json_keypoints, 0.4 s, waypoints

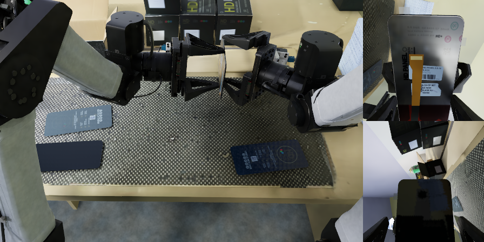R 388 -79 155, 61 78 -13, -27 5 -96, 93. L 353 -55 163, 6 -99 -8, 27 -6 96, 73. Camera -90 2 559, 61 2 -79, 2 -100 -1
{"right": {"points": [313.9, -172.3, 169.8, 402.7, -82.0, 209.3, 372.6, -75.8, 100.1]}, "left": {"points": [346.3, 64.9, 172.6, 365.6, -57.5, 207.5, 340.5, -51.6, 118.0]}}

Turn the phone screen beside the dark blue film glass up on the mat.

{"right": {"points": [313.0, -171.4, 169.9, 398.0, -80.1, 196.1, 374.9, -75.5, 113.3]}, "left": {"points": [346.5, 64.7, 172.7, 365.0, -57.4, 204.5, 342.0, -52.0, 121.4]}}
